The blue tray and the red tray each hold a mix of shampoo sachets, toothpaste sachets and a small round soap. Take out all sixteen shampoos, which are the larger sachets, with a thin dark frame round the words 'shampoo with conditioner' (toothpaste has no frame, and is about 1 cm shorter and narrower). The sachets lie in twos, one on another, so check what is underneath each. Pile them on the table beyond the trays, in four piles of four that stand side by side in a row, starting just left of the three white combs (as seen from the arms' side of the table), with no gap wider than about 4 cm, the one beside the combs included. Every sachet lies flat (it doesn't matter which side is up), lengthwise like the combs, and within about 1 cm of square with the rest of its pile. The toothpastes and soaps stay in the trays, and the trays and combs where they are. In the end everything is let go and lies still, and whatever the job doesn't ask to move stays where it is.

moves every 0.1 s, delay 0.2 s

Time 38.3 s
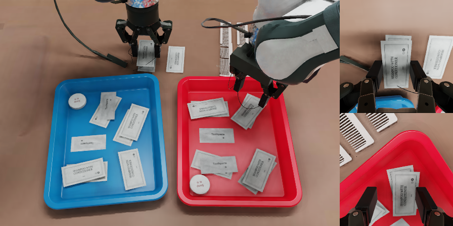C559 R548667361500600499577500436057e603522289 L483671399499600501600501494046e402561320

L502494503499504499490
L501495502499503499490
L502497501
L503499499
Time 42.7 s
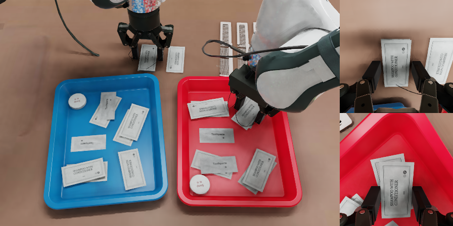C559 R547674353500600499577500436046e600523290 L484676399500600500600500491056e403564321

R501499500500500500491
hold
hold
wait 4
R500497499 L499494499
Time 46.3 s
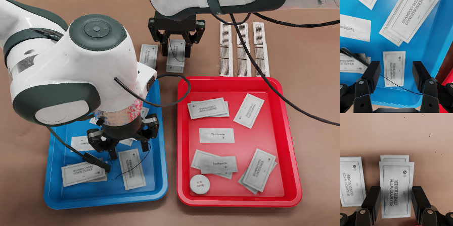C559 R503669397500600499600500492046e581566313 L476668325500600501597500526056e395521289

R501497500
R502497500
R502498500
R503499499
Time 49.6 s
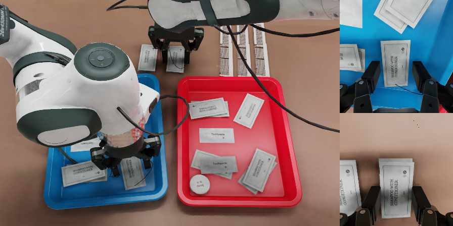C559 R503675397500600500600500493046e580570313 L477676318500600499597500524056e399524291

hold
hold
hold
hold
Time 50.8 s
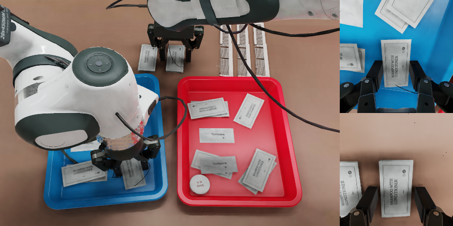C559 R502674398500600500600500493056e580570313 L477676317500600501597499525046e399524290

hold
hold
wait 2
R499495499 L500496499
R498491499 L500491499
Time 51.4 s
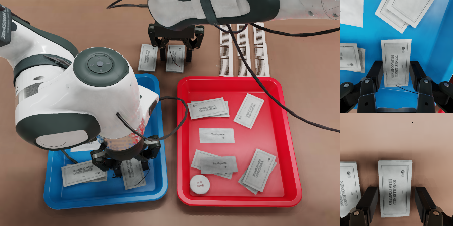C559 R503674398500600500600500492056e580570313 L477676317500600501597500525046e399524290

R502482496500501500500 L500481501
R506475492 L500472503
R519470481499505500500 L502464516500502499490
R532468470499508500500 L503459529500504498490
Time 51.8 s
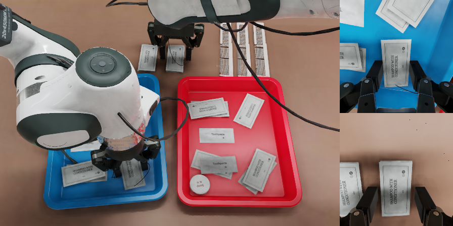C559 R502673399500600500600500492056e580569313 L477676317499600501597501525046e399524290

R549474456499513499500 L503465548500506498490
R562480446499516500500 L504473561499507498490
R573487436500518499500 L507483573498509497490
R581492430500519499500 L511491580497510497490
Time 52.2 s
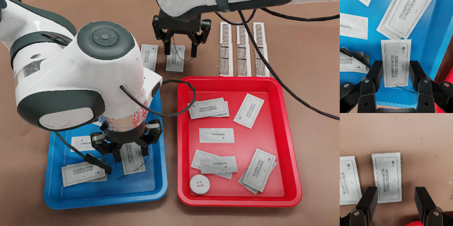C559 R507666395499600500599501486056e584557311 L477668326497600503598502522046e397522289

R583494428500519499500 L515498588496511497490
R582494428501519500500 L517503592496512497490
R575497434501518500500 L519504595496512497490
R568500440501517501500 L520504597497513497490
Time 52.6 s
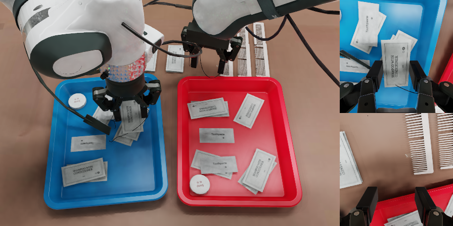C559 R525665380500600498595499470056e593538303 L477663349497600503599503513046e396526296

R554502451501513501500 L519503595498513497490
R542503462502511501500 L519501592498512496490
R527501474502507501500 L517503582498511496490
R516499483502505501500 L516505574499510496490
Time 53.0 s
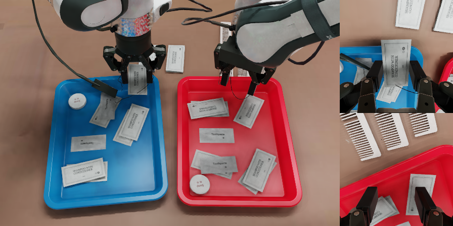C559 R542667366501600498590498457056e600526295 L479665375497600502600503502046e399539308

R510496488502504501500 L514507557499508497490
R508495491502503501500 L514507544500507497490
R508495491502503501500 L513503529500505497490
R508495491502503501500 L511498519500504497490
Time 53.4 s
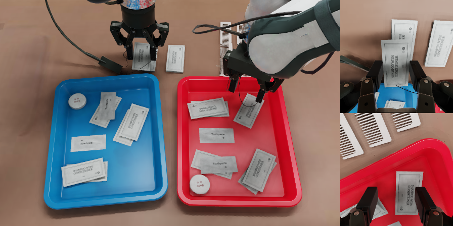C559 R546668363501600498589498454056e602524293 L481667394498600500600502495046e402553316

R508496490 L507494513500503497490
R508498490 L504492511501503498490
R506500491 L503491510501503498490
R503502494 L502491509500503498490
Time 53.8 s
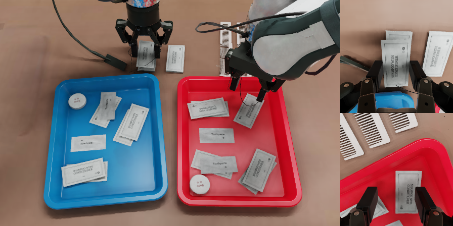C559 R546666363500600500588500452056e603523291 L483670397498600500600502494046e404559318

R500503498 L502493507500503498490
R498503500 L502496505
R498502502 L501500501
R498502502 L501502499
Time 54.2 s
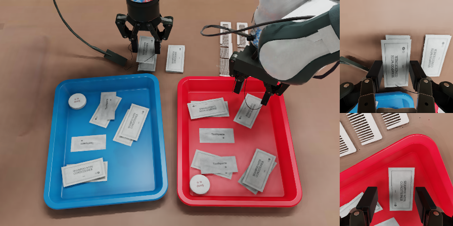C559 R548666360500600500588500452056e604521290 L484667399499600501600501492046e404559318

R498502503 L501502498
R498502503 L501501499
R498502503
R498502503 L502499499
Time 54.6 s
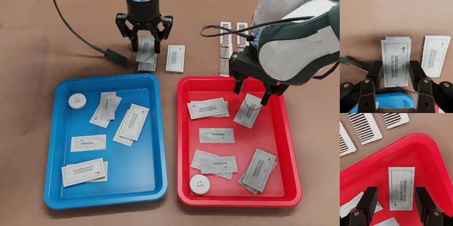C559 R548666360500600500588500452056e604521289 L484668400499600501600501491046e404559318

R498502503 L502499498
R498502503 L502499498
R498502502 L502499498
R499502502 L502499498
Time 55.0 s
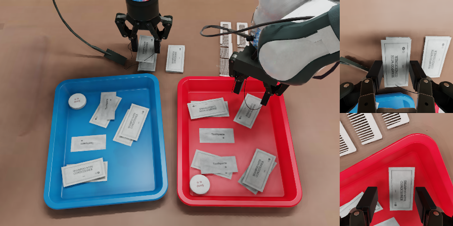C559 R548666360500600500588500452056e604521289 L483668400499600501600501491046e404560319

R499502501
hold
hold
hold
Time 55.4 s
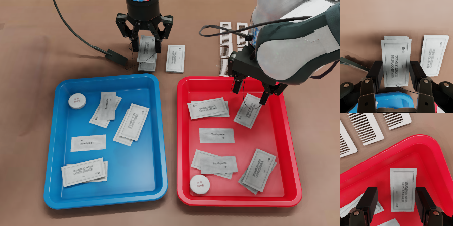C559 R548667361500600500588500452056e603522290 L484668399500600500600500491046e404560319

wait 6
R501501495 L499502500
R501503492 L499504500
R501507486 L499508499
R501512481 L500511499
R501515479 L500513500
R501517480 L500514501
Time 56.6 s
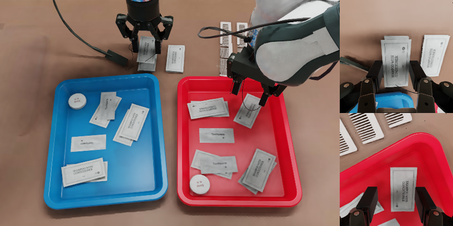C559 R547667360500600499588500452056e603522290 L484668399500600500600500491046e404560319

R502516484 L499512502
R502515487 L499510502
R502512491 L498507503
R502509494 L498506503
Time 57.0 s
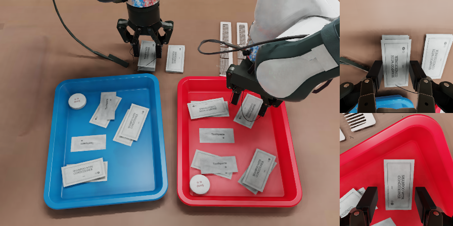C559 R547672355500600499588499452056e602523290 L484672398501600499600499491046e404561319

R501507495 L498504504
R501506496 L498504504
R501505496 L498503504
R501505496 L498503504
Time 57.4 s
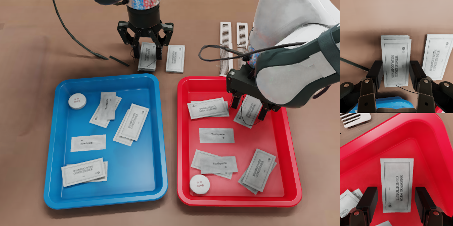C559 R547674354500600499588499452056e601523291 L484673398501600499600499491046e404562319

R501504496 L498503504
R501504496 L498503504
R501503496 L498502504
R501503496 L498502503
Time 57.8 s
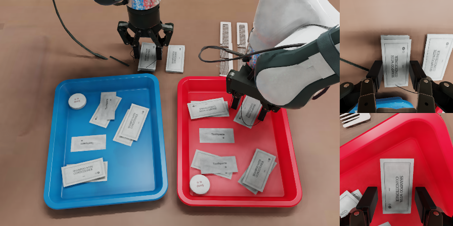C559 R547675354500600499588499452056e601524291 L484673398501600499600499491046e404562319

R501503496 L499501502
R501502497
R500501498
hold
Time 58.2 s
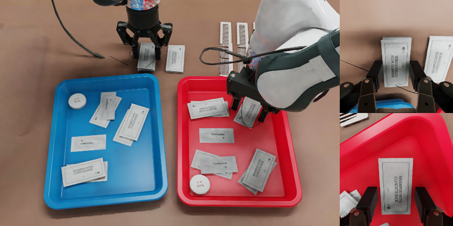C559 R548675354500600499588500452056e601524291 L484674399501600500600499492046e404562320

hold
L500499502
L499499502
L499498502
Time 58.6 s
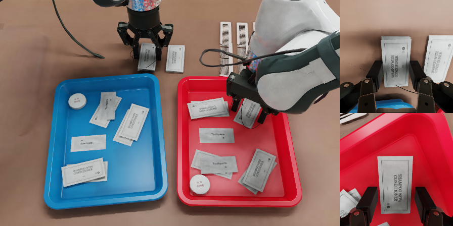C559 R547676353500600499588500452056e601524291 L484674399500600500600500491046e404562319

L499499502
hold
hold
hold
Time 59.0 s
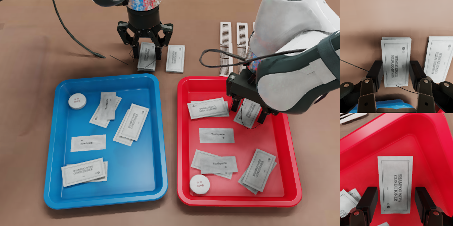C559 R547676353500600500588500452056e601524291 L484674399500600500600500491046e404562319

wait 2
R501499501500500500480 L500500499500500500514
R501499501500500500480 L500500499500500500513
R501499500500500500481 L500500499500499500513
R502498498500500500490 L500500499500499500505
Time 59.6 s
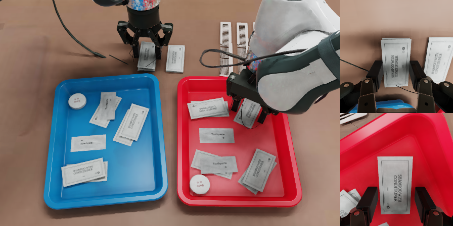C559 R547675353500600500588500452051e601524291 L484674399500600501600500491049e404562319

R502498498500500500490
R501498499500500500491
R501498499
R501498499
R501498499
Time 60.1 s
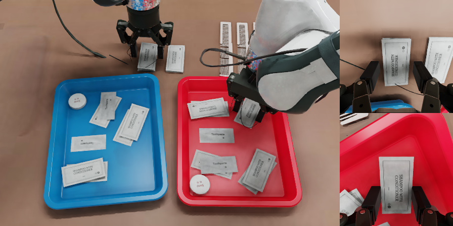C559 R547675354500600500588500452046e601524291 L484674399500600501600500491059e404562319

R501498499
R501498499
R501492499 L500495499
R501487499 L500491499
R501477499 L498482495500503500500
R501468499 L496474490500505500500
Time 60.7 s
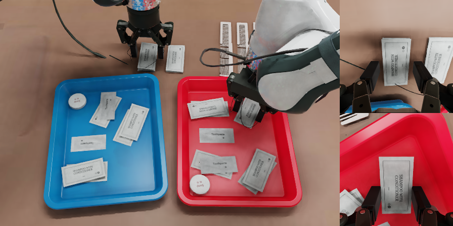C559 R547675354500600500588500452046e601523291 L484674399500600501600500492059e404562319

R493465506499497499490 L489472475499511500500
R484465514498494499490 L481472461499517500500
R467475529498490499490 L472480444498525500500
R452486543498486499490 L464486434499530500500
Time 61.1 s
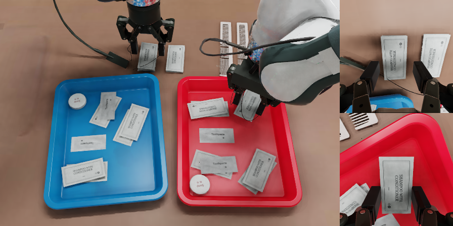C559 R546669355499600501588502452046e603521288 L485670399500600502599500490059e404559318

R439497557498482499490 L456492422499534501500
R430507566497480499490 L452494414499537501500
R425515571497479499490 L449494408500539501500
R423518573496479499490 L447493407500541500500
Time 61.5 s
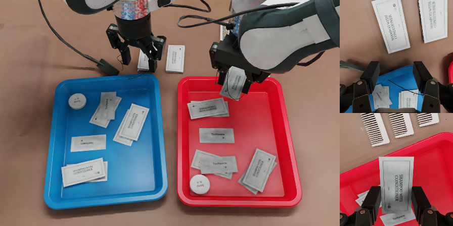C559 R534658365499600503593502463046e601524291 L479666381501600500592499461059e396543313

R428522568497480499490 L446492408501541500500
R432523563497482499490 L445492411502541501500
R446523550497485499490 L448493417502538501500
R456522538497488499490 L451493423502536501500
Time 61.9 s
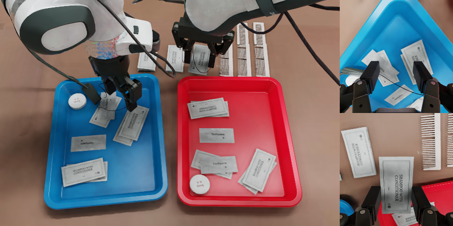C559 R517659382499600502598501478046e591538302 L470666358502600498573498432059e388530304

R470518523498491499490 L456497434502531501500
R480512512498493500490 L461501444502527501500
R487507503498494499490 L468503460502520500500
R491503498498495499490 L476504472501515500500
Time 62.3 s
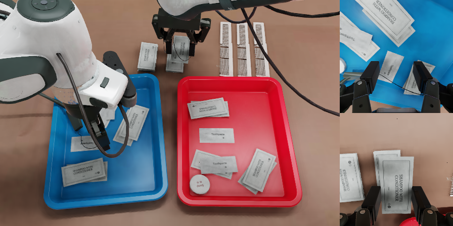C559 R505665396499600501599501488046e583558311 L457667331501600499540498408059e382518290

R492502496498495499490 L484501486501509500500
R492503496498495499490 L490498495501505499500
R492504497499496500490 L494495500
R493503500 L495494502
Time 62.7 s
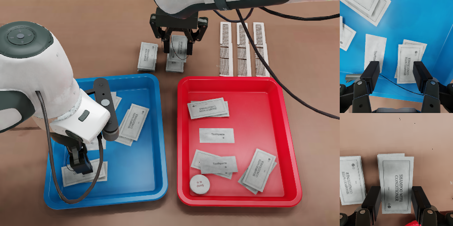C559 R504665396500600500599500490046e582562312 L451669322500600499527499404059e382515283

R496502501 L495494502
R499500502 L495494502
R501498502 L495495502
R501497501 L496496501
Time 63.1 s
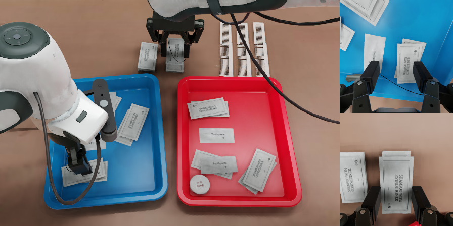C559 R502667396500600500600500493046e581564312 L451669322501600499525499403059e382515283

R502497500 L498498500
R502499499
R502499499
R502499499 L502501500
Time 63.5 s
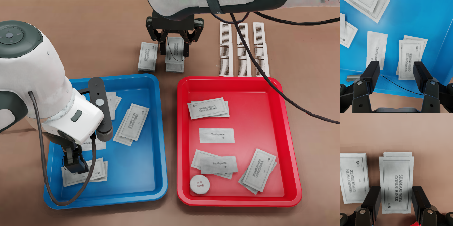C559 R502666396500600500600500493046e581564312 L450668322501600500525500403059e382513280

R502499498 L502501500
R501499498 L502501500
R501499498 L502501500
R501499498 L502501500
R501499498 L502501500
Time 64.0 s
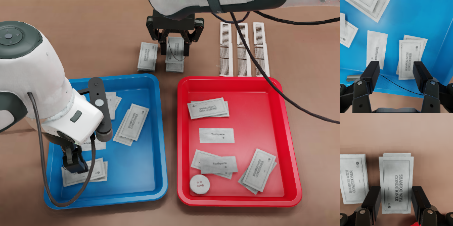C559 R502666396499600500600501493046e581564312 L450667322501600501524500403059e382513279

R501499498 L502501500
R502501498 L502503496
R502503498 L502505493
R502507499 L502509487
R501510499 L502513482
R500512500 L502516479
R499514501 L501517480
R497514502 L501517485
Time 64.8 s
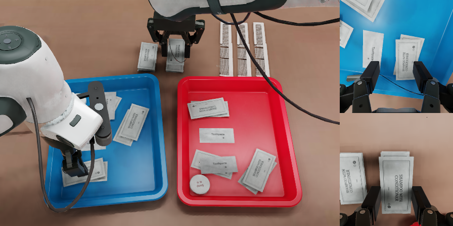C559 R503667396500600499600500493046e581564312 L450669320501600500524500403059e382513280

R496514504 L501516489
R495513505 L501514493
R495512506 L501513495
R494510506 L501511496
